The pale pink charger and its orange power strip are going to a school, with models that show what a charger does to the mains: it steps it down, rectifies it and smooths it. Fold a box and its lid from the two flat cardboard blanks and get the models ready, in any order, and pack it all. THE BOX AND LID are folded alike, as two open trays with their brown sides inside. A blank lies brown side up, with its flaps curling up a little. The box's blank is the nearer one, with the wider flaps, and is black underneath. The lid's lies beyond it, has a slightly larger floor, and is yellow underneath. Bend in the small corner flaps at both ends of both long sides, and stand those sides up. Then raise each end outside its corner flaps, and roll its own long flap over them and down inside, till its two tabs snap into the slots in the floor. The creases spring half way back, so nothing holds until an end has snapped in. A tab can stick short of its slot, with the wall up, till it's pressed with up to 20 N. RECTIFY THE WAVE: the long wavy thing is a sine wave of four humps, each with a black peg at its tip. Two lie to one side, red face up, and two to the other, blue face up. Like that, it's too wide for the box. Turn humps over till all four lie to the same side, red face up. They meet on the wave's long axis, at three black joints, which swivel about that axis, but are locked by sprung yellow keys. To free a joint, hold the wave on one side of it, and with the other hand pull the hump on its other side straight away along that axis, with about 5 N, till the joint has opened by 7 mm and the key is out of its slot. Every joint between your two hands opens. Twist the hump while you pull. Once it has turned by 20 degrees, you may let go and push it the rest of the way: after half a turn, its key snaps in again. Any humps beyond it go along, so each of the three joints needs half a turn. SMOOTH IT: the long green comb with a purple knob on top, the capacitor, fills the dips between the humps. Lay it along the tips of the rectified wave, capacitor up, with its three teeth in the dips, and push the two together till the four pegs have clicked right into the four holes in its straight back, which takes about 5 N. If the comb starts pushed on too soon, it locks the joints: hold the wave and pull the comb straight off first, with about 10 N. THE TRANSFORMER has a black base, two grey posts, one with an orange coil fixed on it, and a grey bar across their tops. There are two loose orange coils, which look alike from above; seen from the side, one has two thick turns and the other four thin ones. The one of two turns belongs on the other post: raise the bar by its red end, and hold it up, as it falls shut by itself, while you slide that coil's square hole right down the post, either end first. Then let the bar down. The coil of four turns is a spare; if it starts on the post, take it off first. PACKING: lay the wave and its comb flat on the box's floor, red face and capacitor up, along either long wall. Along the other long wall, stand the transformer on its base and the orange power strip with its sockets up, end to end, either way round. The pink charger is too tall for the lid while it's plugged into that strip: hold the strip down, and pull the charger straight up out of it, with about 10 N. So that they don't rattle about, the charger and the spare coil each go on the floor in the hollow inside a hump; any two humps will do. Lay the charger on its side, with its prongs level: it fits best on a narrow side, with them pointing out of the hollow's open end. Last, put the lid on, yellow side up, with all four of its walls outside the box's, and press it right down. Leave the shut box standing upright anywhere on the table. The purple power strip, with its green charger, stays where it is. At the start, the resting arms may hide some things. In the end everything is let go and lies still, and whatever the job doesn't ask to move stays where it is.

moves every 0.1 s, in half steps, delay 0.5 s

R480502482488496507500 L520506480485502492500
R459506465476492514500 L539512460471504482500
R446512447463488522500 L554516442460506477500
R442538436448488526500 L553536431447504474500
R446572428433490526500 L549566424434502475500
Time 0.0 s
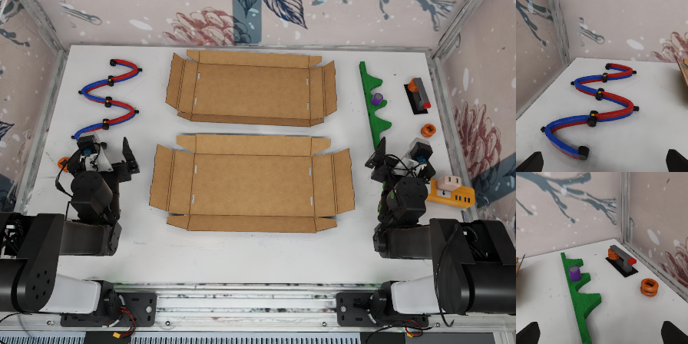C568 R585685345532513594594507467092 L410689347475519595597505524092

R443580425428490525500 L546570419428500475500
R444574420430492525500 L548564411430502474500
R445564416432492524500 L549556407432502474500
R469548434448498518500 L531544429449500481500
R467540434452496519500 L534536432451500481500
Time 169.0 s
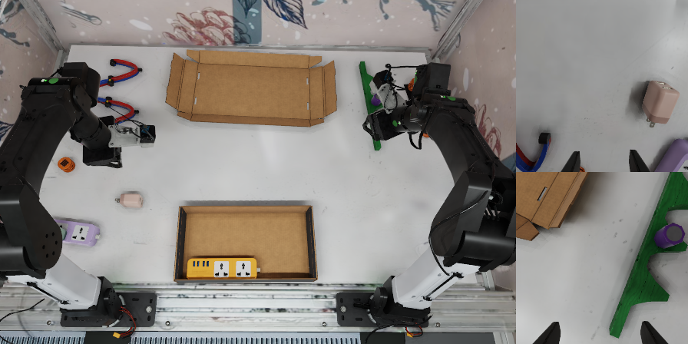C568 R575692365480587545591500541061 L420689336508600501516500401037

R558476554508524502495
R570476565508528502500
R577478563508530502500
R575480561505530503500
R575480561505530503500
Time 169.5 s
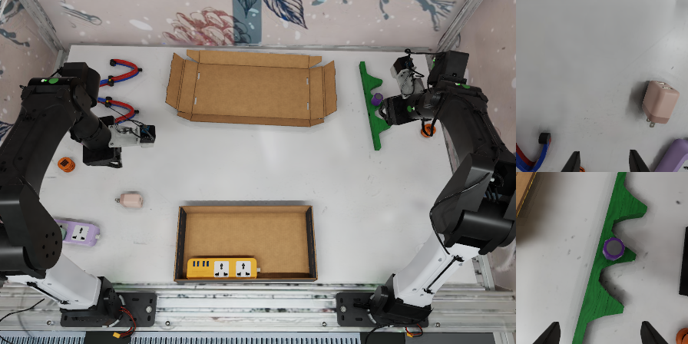C568 R586691375486586550596499529060 L420689336508600501516500401037

R551480542505524503500
R550482540505522503500
R553482544507522504500
R563478560510524502500
R559494552510522501500
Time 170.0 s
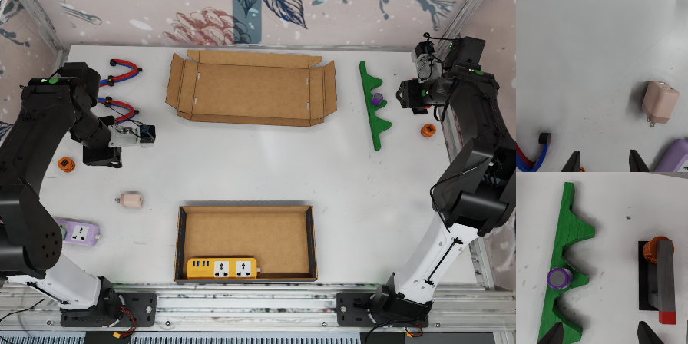C568 R599691387494584554599498514056 L420689336508600501516500401037

R546506539510518501500
R530508528508512502500
R517504523508508502500
R512498519510506501500
R509494515510504501500
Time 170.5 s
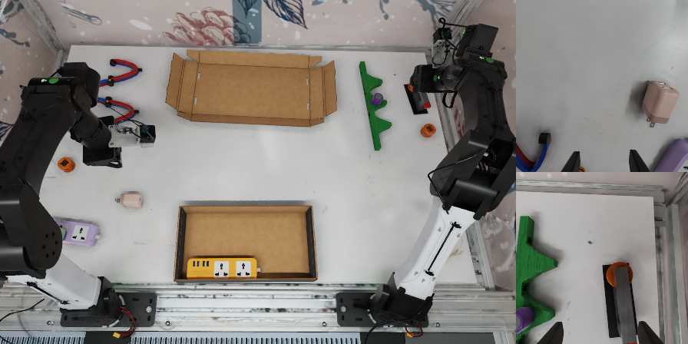C568 R610690397501582558600498502056 L420689336508600501516500401037

R507496512508504500500
R506496510508504502500
R506496510508504502500
R502502507506502501500
R502498507506502501500
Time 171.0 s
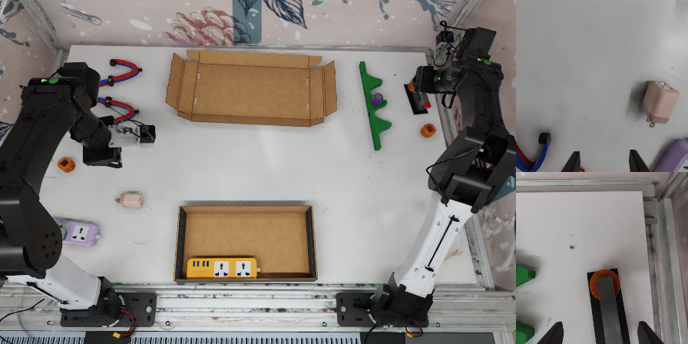C568 R613696399503582557600498498056 L420689336508600501516500401037

R504492509508502502500
R504486509508502502500
R505482512508502502500
R503482511508502502500
R503482511508502502500
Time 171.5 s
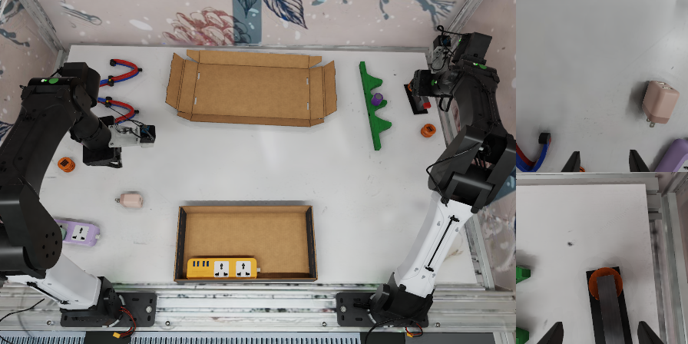C568 R613700399503582557600499498056 L420689336508600501516500401037

R503480511508502502500
R504482509508502502500
R504482509508502502500
R504482509508502502500
R504480509508502502500
R504480509508502502500
R504482509506502501500
R502482509506502501500
R502482509506502501500
